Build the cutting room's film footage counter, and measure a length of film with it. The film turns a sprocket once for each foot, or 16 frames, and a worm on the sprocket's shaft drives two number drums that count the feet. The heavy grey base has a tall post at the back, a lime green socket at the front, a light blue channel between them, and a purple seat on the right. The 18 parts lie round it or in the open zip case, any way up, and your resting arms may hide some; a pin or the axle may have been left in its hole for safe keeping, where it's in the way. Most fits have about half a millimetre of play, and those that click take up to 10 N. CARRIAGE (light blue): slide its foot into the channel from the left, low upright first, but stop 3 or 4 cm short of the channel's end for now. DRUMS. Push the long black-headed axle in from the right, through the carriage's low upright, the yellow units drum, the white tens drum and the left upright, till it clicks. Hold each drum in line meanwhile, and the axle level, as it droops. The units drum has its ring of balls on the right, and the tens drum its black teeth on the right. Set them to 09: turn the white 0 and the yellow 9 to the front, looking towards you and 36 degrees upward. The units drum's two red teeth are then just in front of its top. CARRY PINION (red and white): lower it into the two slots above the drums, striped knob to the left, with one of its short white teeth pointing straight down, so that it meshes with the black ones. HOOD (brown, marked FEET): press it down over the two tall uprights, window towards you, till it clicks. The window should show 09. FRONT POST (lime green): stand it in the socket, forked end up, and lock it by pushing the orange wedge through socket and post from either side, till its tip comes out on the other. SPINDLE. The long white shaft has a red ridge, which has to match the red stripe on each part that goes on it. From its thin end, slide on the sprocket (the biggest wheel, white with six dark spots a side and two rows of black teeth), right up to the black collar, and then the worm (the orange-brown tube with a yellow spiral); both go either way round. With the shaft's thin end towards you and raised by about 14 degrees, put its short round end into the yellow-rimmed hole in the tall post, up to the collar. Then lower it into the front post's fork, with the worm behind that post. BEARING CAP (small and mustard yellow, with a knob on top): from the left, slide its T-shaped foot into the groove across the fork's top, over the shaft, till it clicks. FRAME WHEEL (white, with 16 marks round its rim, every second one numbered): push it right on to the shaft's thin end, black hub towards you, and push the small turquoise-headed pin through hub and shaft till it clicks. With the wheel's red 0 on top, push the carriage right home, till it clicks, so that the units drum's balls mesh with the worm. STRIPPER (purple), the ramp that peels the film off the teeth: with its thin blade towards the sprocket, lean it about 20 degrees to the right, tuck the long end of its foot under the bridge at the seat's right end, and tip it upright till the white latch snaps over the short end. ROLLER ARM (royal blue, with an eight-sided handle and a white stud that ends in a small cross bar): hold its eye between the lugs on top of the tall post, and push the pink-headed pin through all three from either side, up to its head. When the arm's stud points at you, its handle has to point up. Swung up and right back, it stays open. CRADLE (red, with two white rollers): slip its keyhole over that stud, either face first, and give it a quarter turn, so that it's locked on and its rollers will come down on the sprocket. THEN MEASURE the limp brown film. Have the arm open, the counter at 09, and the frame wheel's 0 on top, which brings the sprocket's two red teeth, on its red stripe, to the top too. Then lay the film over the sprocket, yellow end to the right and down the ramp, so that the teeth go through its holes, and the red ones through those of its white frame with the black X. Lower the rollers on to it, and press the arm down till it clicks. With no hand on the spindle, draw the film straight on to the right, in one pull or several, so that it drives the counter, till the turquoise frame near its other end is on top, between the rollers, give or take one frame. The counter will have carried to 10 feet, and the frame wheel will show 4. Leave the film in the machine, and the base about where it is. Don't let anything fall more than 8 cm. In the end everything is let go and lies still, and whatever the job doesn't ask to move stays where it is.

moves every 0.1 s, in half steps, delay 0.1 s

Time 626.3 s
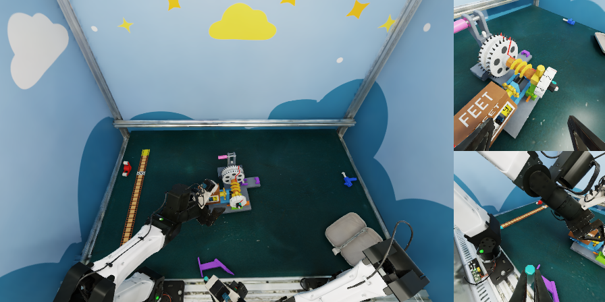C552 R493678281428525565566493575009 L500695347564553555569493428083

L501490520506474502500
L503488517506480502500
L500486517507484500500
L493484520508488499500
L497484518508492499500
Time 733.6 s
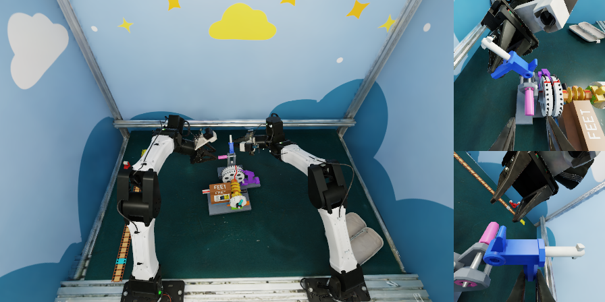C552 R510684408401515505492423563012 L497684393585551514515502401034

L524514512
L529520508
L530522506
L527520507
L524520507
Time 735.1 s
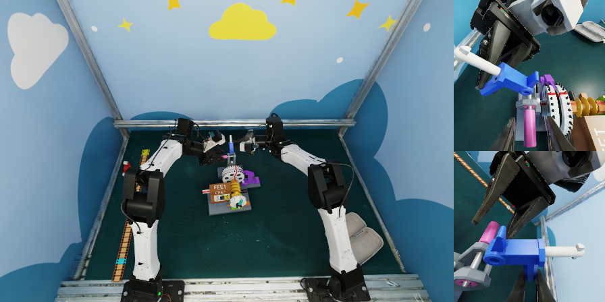C552 R510685408401515505492423563012 L505688394585550515515505401034

L504514501
L504514501
L502514501
L500512500
L500508500
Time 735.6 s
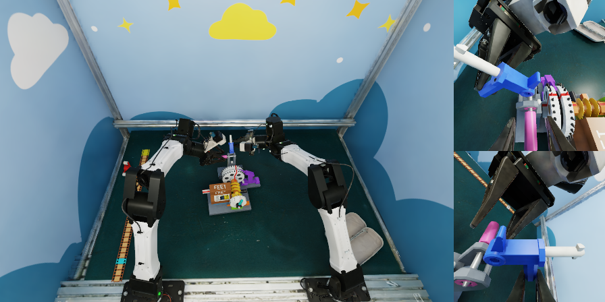C552 R510685408401515505492423563012 L505689394585550515515504401034

hold
hold
L498500499500502500466
L498500499500502500466
L500500500500502500486
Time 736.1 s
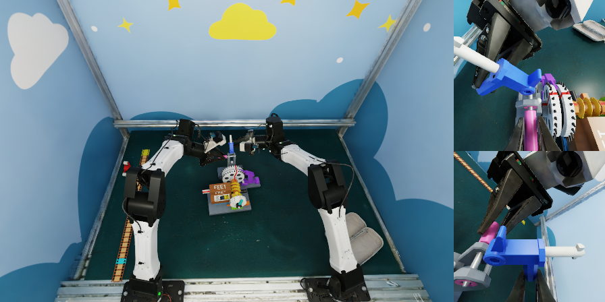C552 R510685408401515505492423563012 L505689394585550515515503401012

L500500500500500500489
L500500500500500500489
L500500500500500500489
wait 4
L488500496
L477502494500502500490
L476502493
L473502490
L468500490
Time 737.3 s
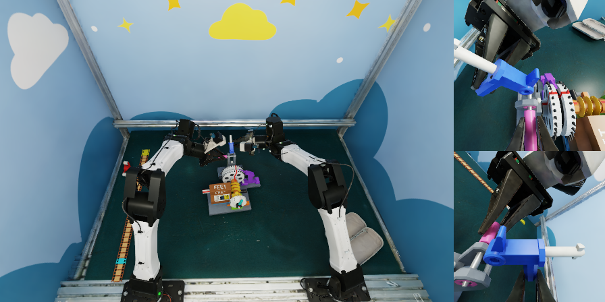C552 R510685408401515505492423563012 L505689394585550515514506401012

L463500491
L458500490
L453500491494498498490
L447500492493498500490
L447500492493496500490
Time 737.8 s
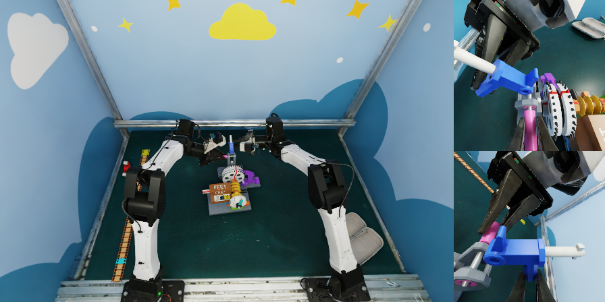C552 R510685408401515505492423563012 L505689394585550515513507401012

L448500490493496500490
L448500490493496500490
L448500490493496500490
L448500490493496500490
L447500492493496500490
L447500492493496500490
L448500490491496499490
L448500490491496499490
L448500490491496499490
L447500492491496499490
L447500492491496499490
L448500490491496499490
L448500490491496499490
L500500500500500500490
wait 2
L496500499
L494500501502500501490
L495500504506500502490
L493500503508500503490
L493500503509500501490
L493500503510498502490
L492502501512498504490
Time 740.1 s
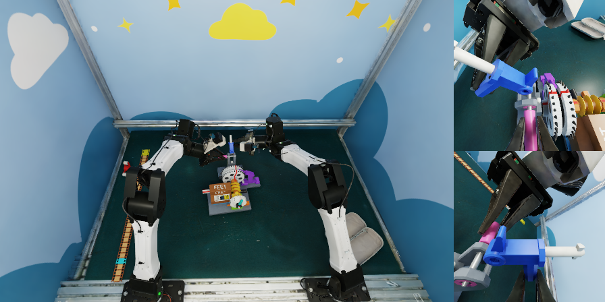C552 R510684408401515505492423563012 L505689394586550514512507401012

L490502500510498502490
L490504498509498504490
L490504498504498505490
L490504498500498503490
L490504498
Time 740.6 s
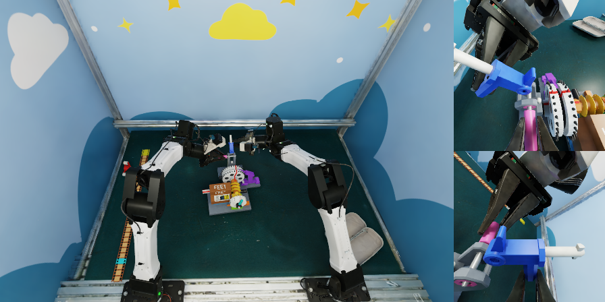C552 R510684408401515505492423563012 L505689394586549516513510401012

L490504498498498503490
L488504496495498504490
L488502496493498503490
L488502499493500503490
L488502499492500501490
L488502499489498502490
L487502498490498500490
L487502498488498499490
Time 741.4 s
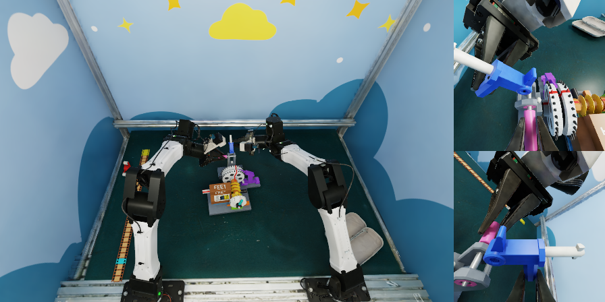C552 R510684408401515505492423563012 L505689394585550515512509401012

L487502498488498499490
L487502498488498499490
L488502496488498499490
L487502498490498498490
L485502497488498496490
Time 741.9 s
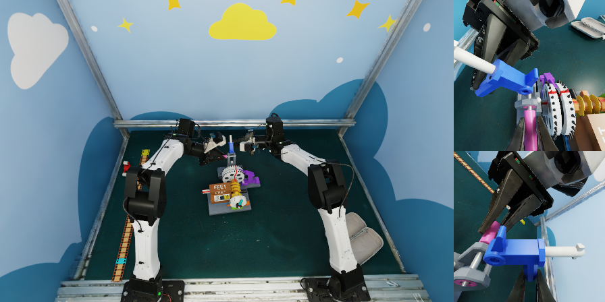C552 R510684408401515505492423563012 L505689394585551513512506401012

L486502500490498498490
L486502500490498498490
L484502501492498497490
L483502503497498498490
L482502502500498497490
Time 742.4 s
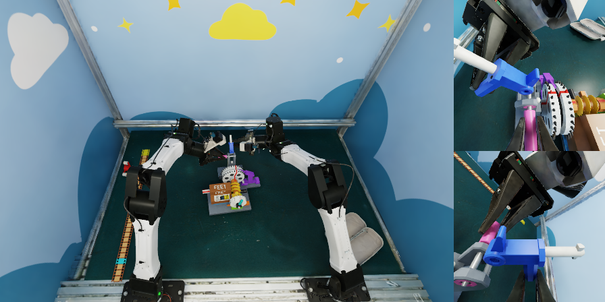C552 R510684408401515505492423563012 L505689394585551512512504401012

L482502502501498498490
L479502502504498498490
L477502501506498499490
L476502500506498499490
L475502497506498502490
L475502497506498502490
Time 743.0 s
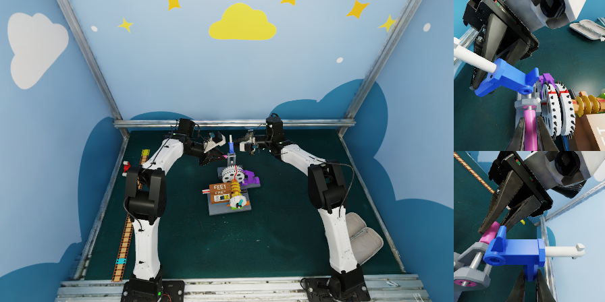C552 R510684408401515505492423563012 L505689394586550513512505401012

L475502497
L475502497
L475502497
L475502497
L475502497
L475502497
L475502497
L475502497
L475502497
L475502497
L475502497
L475502497
L485502497499498502508
L493502495496500502500
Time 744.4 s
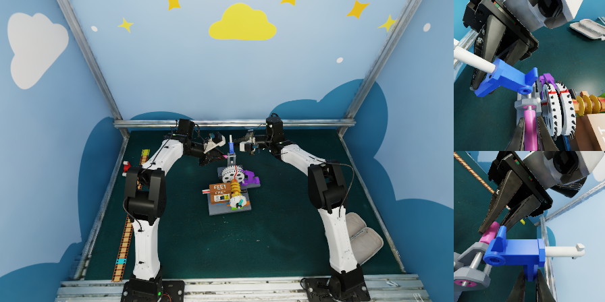C552 R510684408401515505492423563012 L505689394586549513511506401012

L493502495
L492502497494498501500
L492502497492498501500
L491504499490496500500
L488504499488496499500
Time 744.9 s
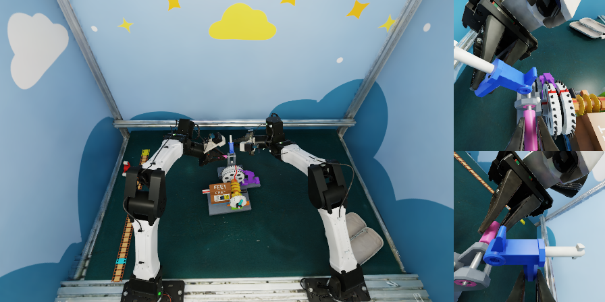C552 R510684408401515505492423563012 L504689394586550513511506401013

L492504501488496499500
L499504502490498500500
L507502505494498501500
L510502507
L509502509500498500500
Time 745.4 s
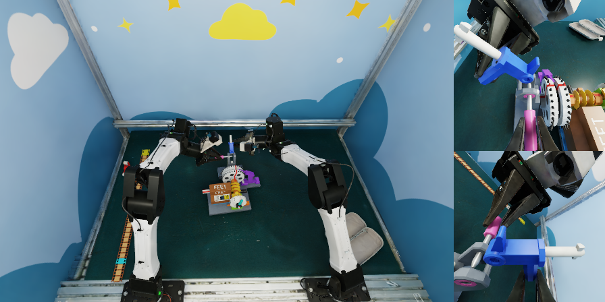C552 R510684408401515505492423563012 L502689394585551512513502401013

L508502510503498500500
L507504507504498501500
L507504507506498502500
L507504507507498500500
L506504509509498501500
L504504508509498504500
